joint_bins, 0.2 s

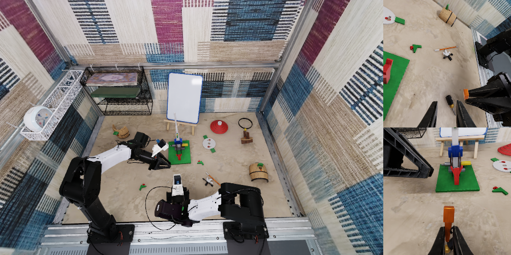R joints 82 101 45 1 64 58, 199 11 80, 92 13 -38, 10 -99 -9, 7. L joints -18 102 63 -34 63 37, 280 53 119, -17 -89 -43, -85 -8 52, 25. Camera -107 -65 902, 62 -1 -78, -2 -100 -1

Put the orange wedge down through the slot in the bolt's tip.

128 128 127 130 127 127 0 124 124 126 123 124 124 66
